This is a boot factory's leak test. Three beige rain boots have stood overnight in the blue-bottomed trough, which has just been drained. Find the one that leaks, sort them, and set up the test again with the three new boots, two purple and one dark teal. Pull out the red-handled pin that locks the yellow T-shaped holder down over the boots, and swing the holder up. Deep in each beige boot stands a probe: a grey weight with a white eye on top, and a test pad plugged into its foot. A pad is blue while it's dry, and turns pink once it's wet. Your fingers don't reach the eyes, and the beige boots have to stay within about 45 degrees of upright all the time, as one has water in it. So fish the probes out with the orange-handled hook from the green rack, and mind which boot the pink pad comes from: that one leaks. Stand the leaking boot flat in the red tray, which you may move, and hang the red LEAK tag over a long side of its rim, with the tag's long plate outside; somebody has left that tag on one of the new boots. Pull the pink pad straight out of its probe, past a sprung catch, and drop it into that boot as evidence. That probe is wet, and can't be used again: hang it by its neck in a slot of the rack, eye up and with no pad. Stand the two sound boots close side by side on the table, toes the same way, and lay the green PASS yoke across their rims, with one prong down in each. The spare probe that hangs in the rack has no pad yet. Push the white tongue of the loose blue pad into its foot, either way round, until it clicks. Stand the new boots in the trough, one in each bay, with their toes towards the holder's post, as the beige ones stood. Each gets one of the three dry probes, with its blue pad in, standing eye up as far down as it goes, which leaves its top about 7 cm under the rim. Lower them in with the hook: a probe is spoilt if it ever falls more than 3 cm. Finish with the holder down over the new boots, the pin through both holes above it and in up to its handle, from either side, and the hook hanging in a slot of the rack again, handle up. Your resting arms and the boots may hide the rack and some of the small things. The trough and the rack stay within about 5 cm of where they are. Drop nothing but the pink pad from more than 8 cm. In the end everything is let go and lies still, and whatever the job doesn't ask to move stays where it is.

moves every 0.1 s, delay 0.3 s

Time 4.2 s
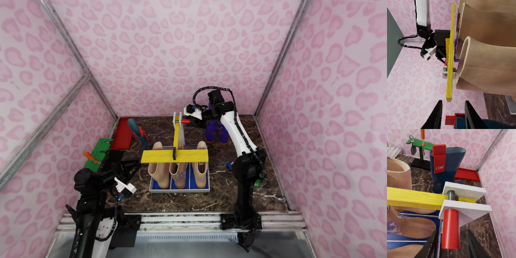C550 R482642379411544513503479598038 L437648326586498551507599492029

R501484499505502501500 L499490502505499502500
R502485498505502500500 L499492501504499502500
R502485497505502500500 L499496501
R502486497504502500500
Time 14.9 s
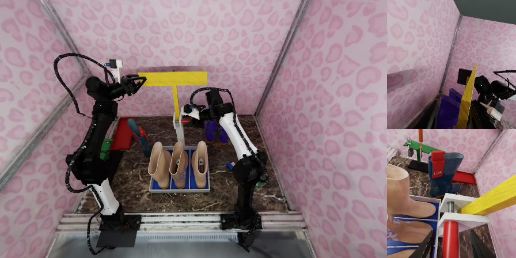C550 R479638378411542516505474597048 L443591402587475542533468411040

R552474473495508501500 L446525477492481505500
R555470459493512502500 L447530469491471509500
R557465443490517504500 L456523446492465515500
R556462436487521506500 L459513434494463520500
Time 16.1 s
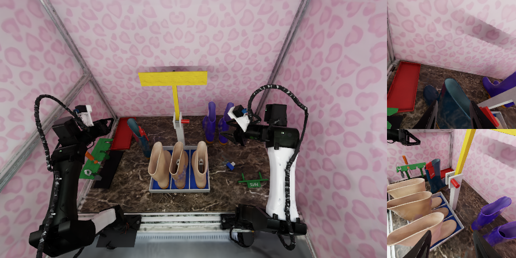C550 R527613348424533556558497581057 L392632369512531594591459502041

R503508497493503502500 L467522429480466513500
R503508499494502501500 L468518433484466512500
R503507498495502501500 L477511450491474508500
R502506497496502500500 L486505467497482504500
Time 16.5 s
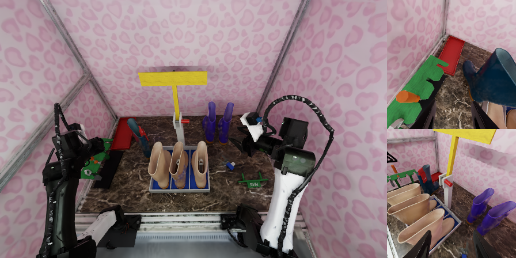C550 R532609339432529568571499571057 L380644345470557577587483547045

R501505498497501500500 L495495485504491501500
R501503498 L502488495508497500500
R501502499 L506485502510501499500
R502501499 L507484504511502499500
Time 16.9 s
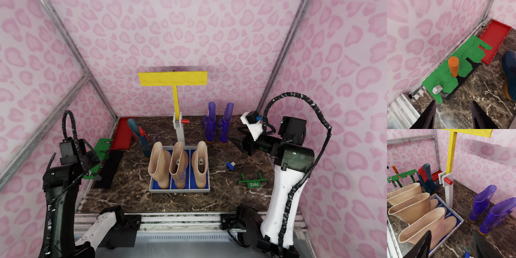C550 R533611341432531566571504571057 L371652328445565553571503570045

L509484505511503498500
L509484506511504498500
L508486507510504498500
L507488507509503499500
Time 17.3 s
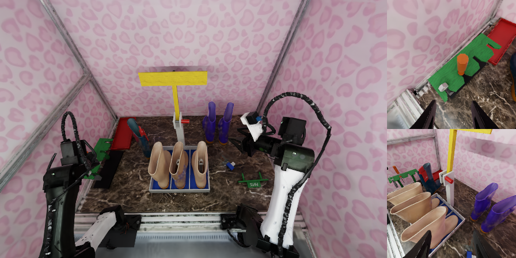C550 R533611340432532566571505570057 L370652326442565549568504573045

L505491507506503499500
L503494505504502499500
L501497503
L500498502
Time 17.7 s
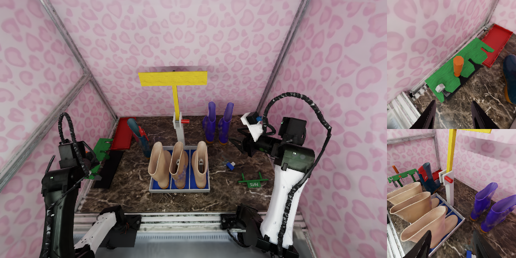C550 R533611340432532566571505570057 L372650327444562555569499572045

hold
hold
hold
hold
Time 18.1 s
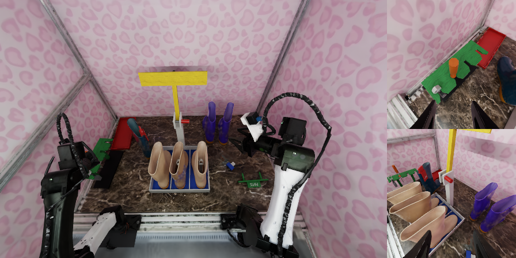C550 R533611340432532566571505570057 L373649328445561558571496571045

hold
L493502514503502501500
L486504529506504502500
L475516538504504502500
L471529542501504502500
L474532536499504502500
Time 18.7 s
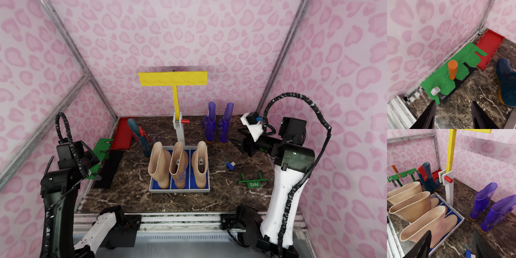C550 R533611340432532566571505570057 L372648329445559559570494571045

L479528529500504502500
L484524520499503502491
L486522513498501501491
L491517508498501501495
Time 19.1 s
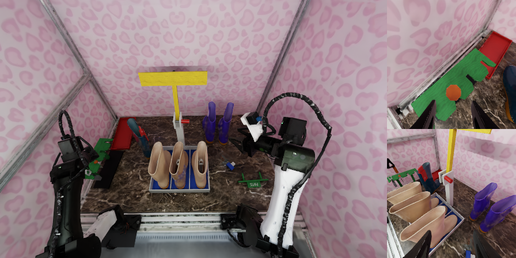C550 R533611340432532566571504570057 L362658340445561557569495572045

L496513504
L499507501
L500505500
L500506499
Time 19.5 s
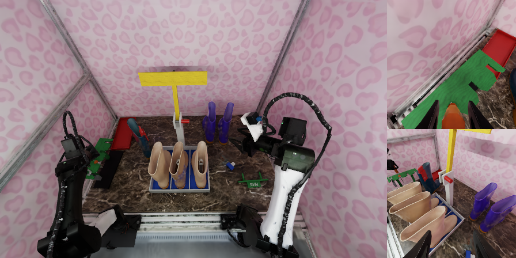C550 R533611340432532566571504570057 L358664344445562556569496572037

L500507498
L500506498
L500503498
hold
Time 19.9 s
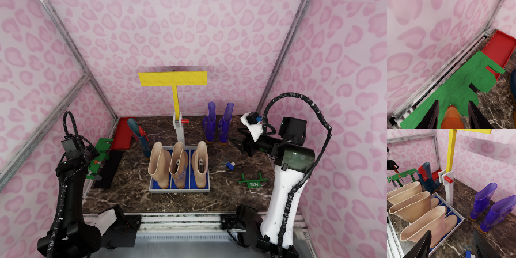C550 R533611340432532566571504570057 L358664345445561557570496572037

hold
hold
L500499499500500500464
L500499500500500500464
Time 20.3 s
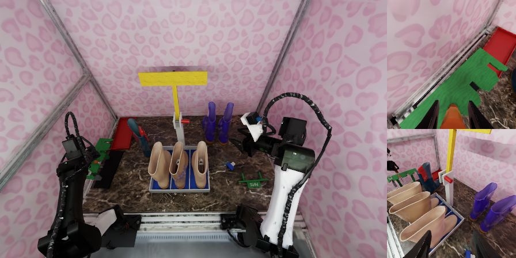C550 R533611340432532566571504570057 L358665345445562556570498571037

L500500500500500500482
L500500500500500500482
L500500500500500500482
hold
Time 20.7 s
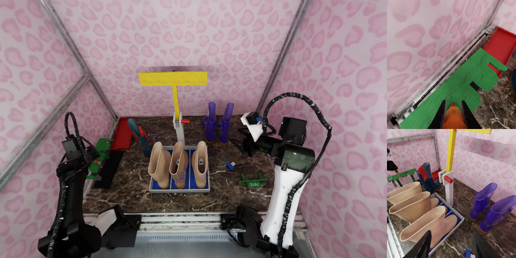C550 R533611340432532566571504570057 L358665344445562556571498571019

hold
L504497496499498500490
L507494492498496499490
L518495490498494500490
L529495490499493500490
L538497490499495501490
L538497488499495501490
L541493485497501501490
L543489482496508501490
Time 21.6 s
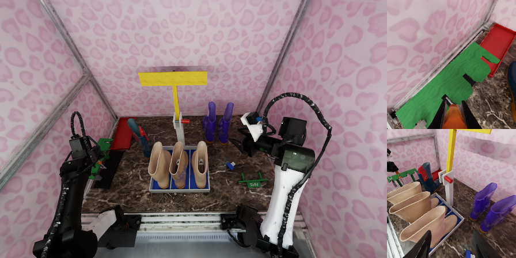C550 R533611340432532566571504570057 L364665344446563556571499570019

L549476480497515502490
L553468478499520502490
L553459476501522503490
L548455475501522503490
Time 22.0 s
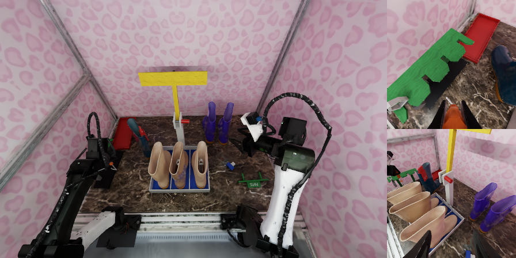C550 R533611340432532566571504570057 L383664342453565560579501561019

L543450475502522503490
L539448477503522503490
L539447479504524503490
L541450482503525503490
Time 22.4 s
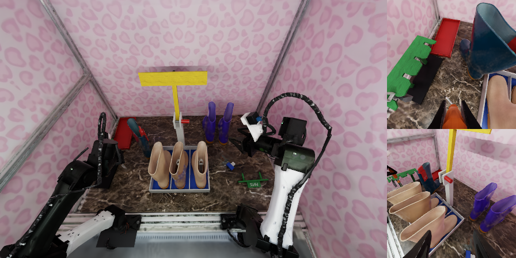C550 R533611340432532566571504570057 L404650338476562575595498532019

L546452485502526503490
L550453487503527504490
L556458488503527503490
L561463488503528503490
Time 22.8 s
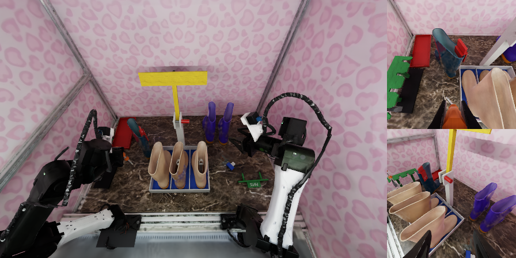C550 R533611340432532566571504570057 L421630332503555583600493501019

L567471487503526502490
L571476487503524501490
L574486484504520500490
L576491484504516498490
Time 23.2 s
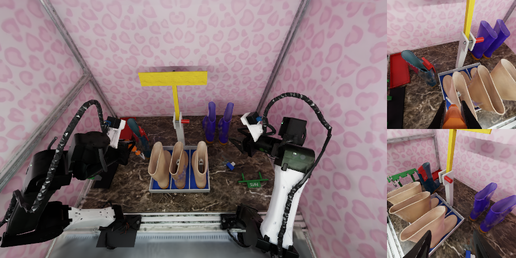C550 R533611340432532566571504570057 L438615330526551582596492474019

L576494481505514496490
L576492482506512494490
L575494482506511494490
L574495482506511494490
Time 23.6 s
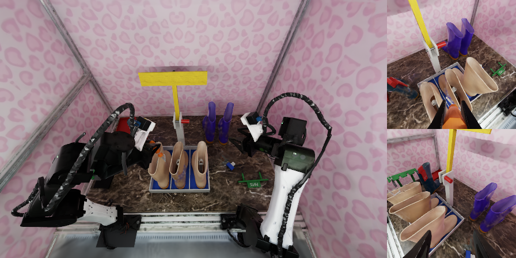C550 R533611340432532566571504570058 L466611324547550572585495448019

L561496485505508496490
L549498487504506497490
L528495493503503497490
L513493497502501497490
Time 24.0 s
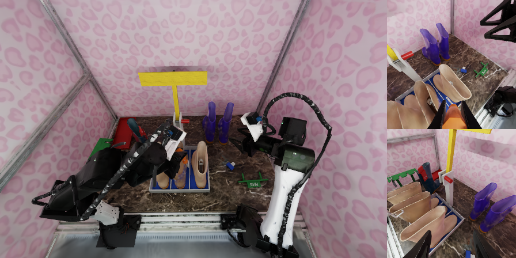C550 R533611340432532566571504570058 L490613318559547566576495436019

L505492499502500497490
L504492499502500498490
L504494499
L504495499
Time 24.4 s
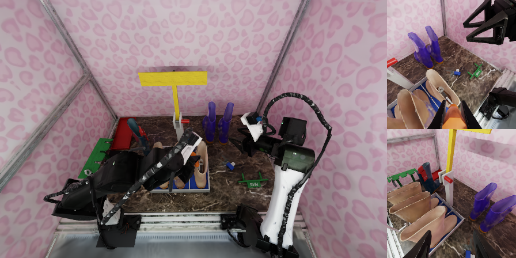C550 R533611340432532566571504570058 L499614316562546564573496432019

L503498499
L503501500
L503501501
L501500501
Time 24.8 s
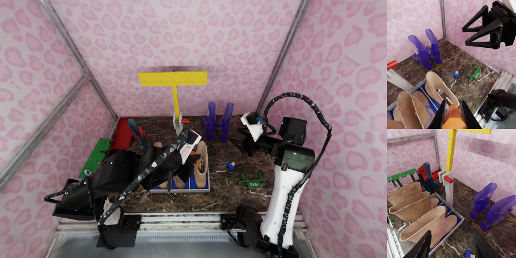C550 R533611340432532566571504570058 L500612316563544564573495432019

hold
L499498500
L499498500
L499498499
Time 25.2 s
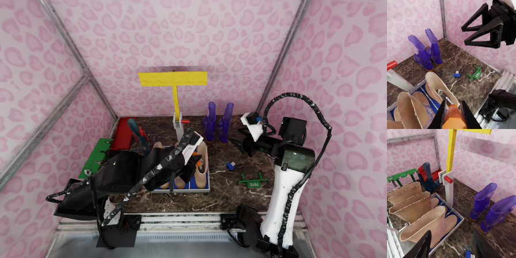C550 R533611340432532566571504570058 L500613316562544565573496432019

hold
hold
hold
hold
L503508504497502502490
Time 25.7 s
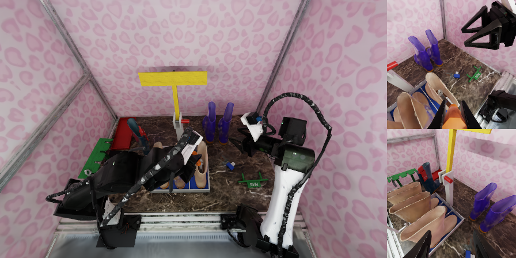C550 R533611340432532566571504570058 L500612316563544565573495432019

L506515509494504505490
L509522516492505507490
L511527521492505508490
L511533520491505509490
L512533519491505508490
L511536519490504508490
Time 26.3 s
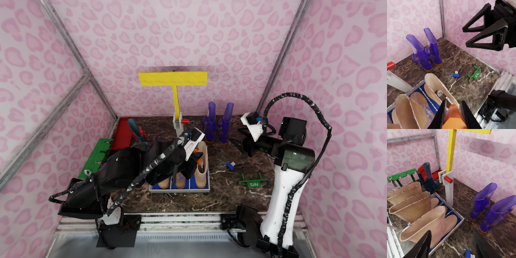C550 R533611340432532566571504570058 L502614319562547563573494432019

L511537519490503507490
L508534517491502507490
L506532515492502507490
L504525509494502506490
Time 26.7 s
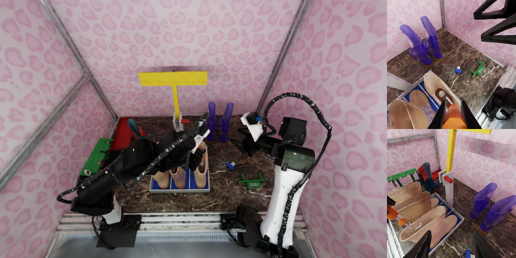C550 R533611340432532567571504570058 L505623327559555558573494431019

L502518504496502504490
L500512500497502503490
L500511499497502502490
L499508500497501502490
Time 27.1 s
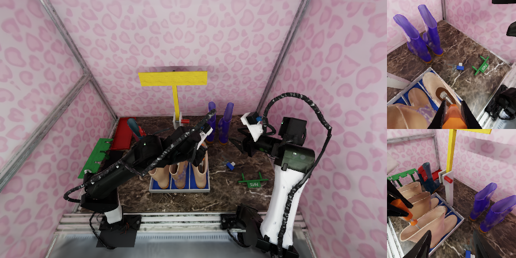C550 R533611340432532567571504570058 L507629332557561556573494432020

L499507500497501501490
L499504500
L499504500
L499503500
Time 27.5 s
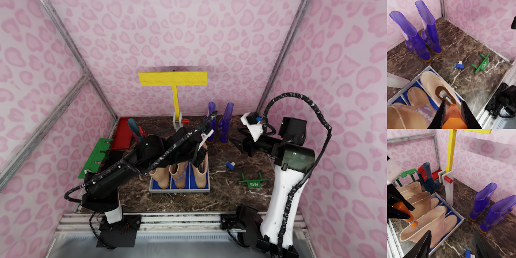C550 R533611340432532567571504570058 L507631332556562554572494431020

hold
hold
L499497500
L499497500
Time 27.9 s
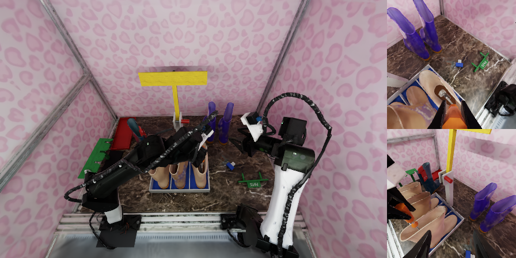C550 R533611340432532567571504570058 L507633332556564553572494431020

L499497500
L499497500
L499497500
L499497500
L499497500
L499497500
L499497500
L499497500
L499497500
L499498500
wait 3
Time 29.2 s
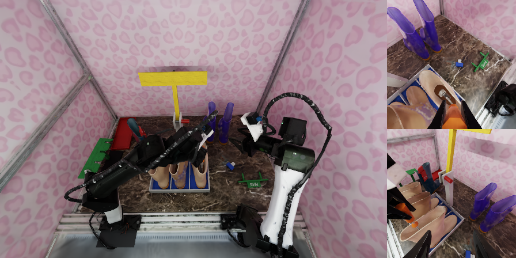C550 R533611340432532567571504570058 L507633332556564553572493431020

L500502500501499502490
L501505500501499504490
L502505500501499504490
L503508502500499504490
L509518504500500502490
L515526506501500500490
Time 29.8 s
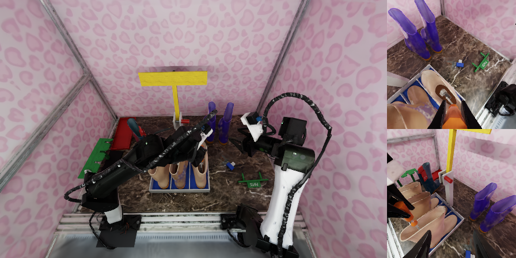C550 R533611340432532567571504570058 L506631332556563553572494431020

L511537504500500502490
L505535502500500503490
L503516501
L504502501502500497490
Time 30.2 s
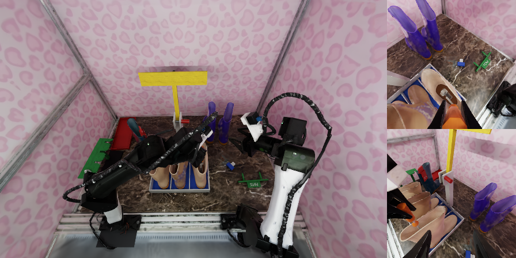C550 R533611340432532567571504570058 L506636333554565553573495432020

L505495502502500496490
L504498501
L503501501
L503503501
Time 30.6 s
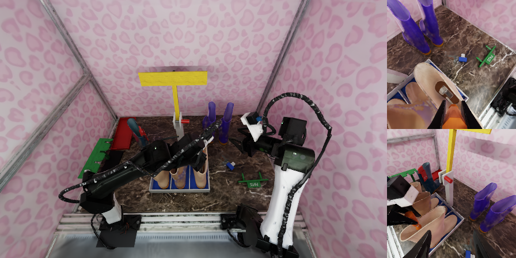C550 R533611340432532567571504570058 L506642333553567553573497432020

L502503501
L501501500
hold
hold
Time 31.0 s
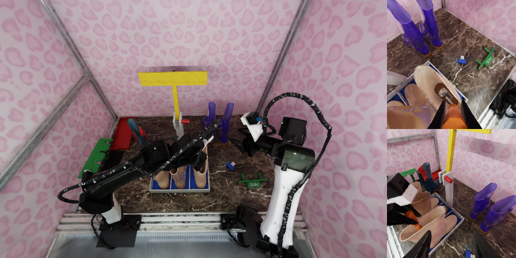C550 R533611340432532567571504570058 L507642333554566553573496432020

hold
hold
L500501504
L501501508500501500490
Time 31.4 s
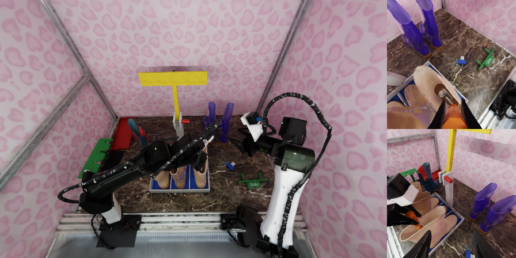C550 R533611340432532567571504570058 L507642333554565553573496432020

L501501512
L502502514
L503503514
L505504513499503499490
L506505514499503499490
L507506515
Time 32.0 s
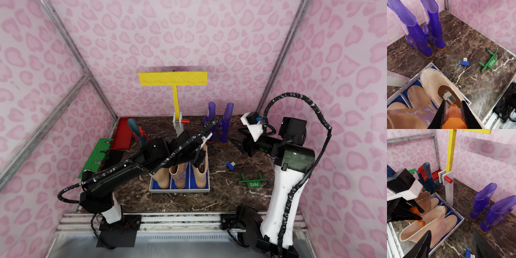C550 R533611340432532567571504570058 L506642337553565555574496433020

L508507510
L509508505498502501490
L510509502498502502490
L510508501498502502490
